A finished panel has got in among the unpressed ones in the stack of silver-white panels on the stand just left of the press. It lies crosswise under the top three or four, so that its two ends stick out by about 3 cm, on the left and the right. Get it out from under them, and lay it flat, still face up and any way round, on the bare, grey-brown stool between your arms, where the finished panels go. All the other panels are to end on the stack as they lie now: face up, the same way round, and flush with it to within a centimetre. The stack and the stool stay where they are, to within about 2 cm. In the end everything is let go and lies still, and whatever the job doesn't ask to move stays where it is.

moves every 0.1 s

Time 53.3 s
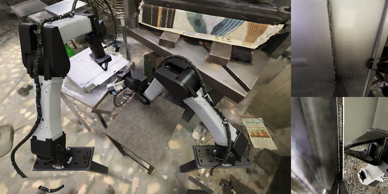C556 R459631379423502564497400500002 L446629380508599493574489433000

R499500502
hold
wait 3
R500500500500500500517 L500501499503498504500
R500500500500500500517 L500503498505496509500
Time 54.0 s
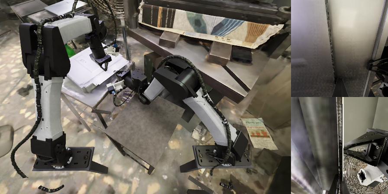C556 R458630379423502564497400499010 L446629380507600494574490434000

R498500500500500500513 L499505497505496508500
R496503499 L499508496503496506500
R494503499 L498511497501497504500
R493504499498500499500 L498514496500497502500
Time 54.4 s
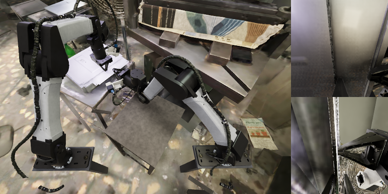C556 R457629380423500564498400498017 L446629380503600498575496434000

R495505498498500498500 L498515494499497502500
R496506499497500498500 L498517494499497502500
R496507498497500498500 L498520493498498502500
R496506497 L498520493497498502500
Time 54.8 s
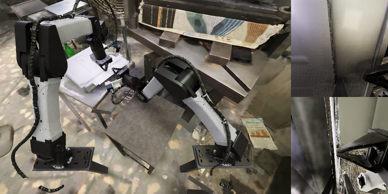C556 R456629381423501564498400499017 L446629380503600500575497434000

R498506496 L498520493497498502500
R498506496 L498520493497498502500
R498506496 L498520493496498502500
R498506495 L498520493496498502500
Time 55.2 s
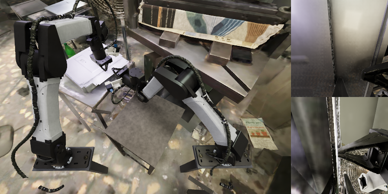C556 R456629381423502564497400500017 L446629380503600500575498434000

R499505496 L498520493496498502500
R499504496 L498520493496498502500
R500504497 L498520493496498502500
R501503499 L498520493496498502500
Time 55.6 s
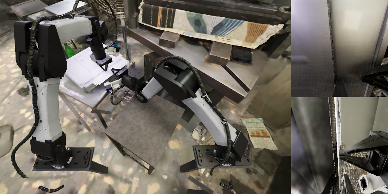C556 R455630380423503564497400500017 L446629380503600500575498434000

R502503499 L498520493496498502500
R502503499 L498520493496498502500
R501503499 L498520493496498502500
L498520493496498502500
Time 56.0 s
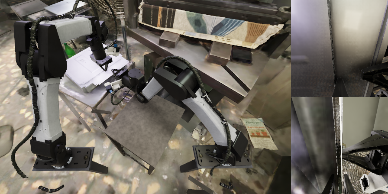C556 R456630380423503564497400501017 L446629380503600500575498434000

L498520493496498502500
L498520493496498502500
R500501500501500500483 L498520493496498502500
R500501500501500500483 L498520493496498502500
